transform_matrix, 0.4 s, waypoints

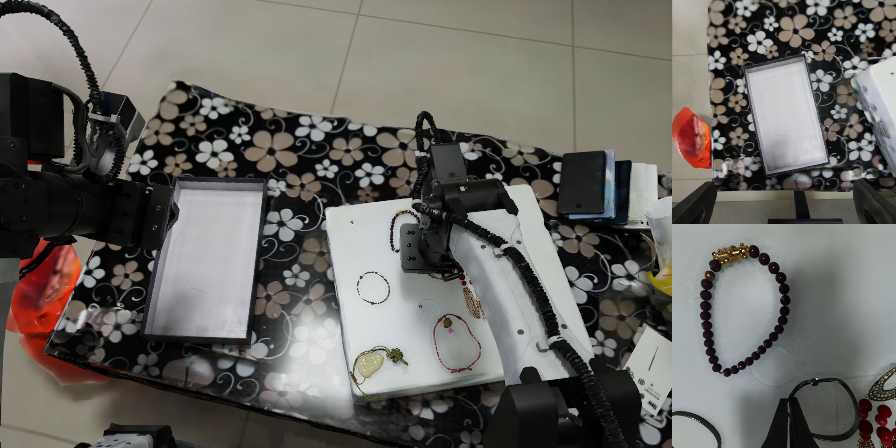R 372 -94 118, 14 4 -99, 21 -98 -1, 2. L 274 274 322, 49 1 -87, -1 -100 -2, 94. Camera 63 -19 812, 44 10 -89, 22 -97 0
right matrix: 0.968 0.212 0.136 0.372 0.208 -0.977 0.044 -0.094 0.142 -0.014 -0.990 0.118; gripper: 0.002
left matrix: 0.871 -0.011 0.491 0.274 -0.019 -1.000 0.010 0.274 0.491 -0.017 -0.871 0.322; gripper: 0.094

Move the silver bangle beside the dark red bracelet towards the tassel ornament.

right matrix: 0.970 0.208 0.127 0.367 0.204 -0.978 0.037 -0.096 0.132 -0.010 -0.991 0.114; gripper: 0.000
left matrix: 0.871 -0.012 0.492 0.274 -0.018 -1.000 0.009 0.274 0.491 -0.017 -0.871 0.323
